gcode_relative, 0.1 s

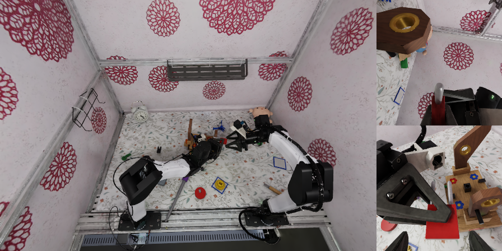R 314 -148 217, 16 86 -48, 93 -29 -21, 61. L 321 -116 211, 66 -73 -16, 18 -6 98, 12. Camera -133 65 891, 64 -1 -77, -3 -100 -1

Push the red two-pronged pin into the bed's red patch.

T1 G91 G1 X0.2 Y0.4 Z0.3 A0.0 B0.0 C0.0 S60.4
T2 G91 G1 X0.0 Y0.0 Z0.0 A0.0 B0.0 C0.0 S0.0
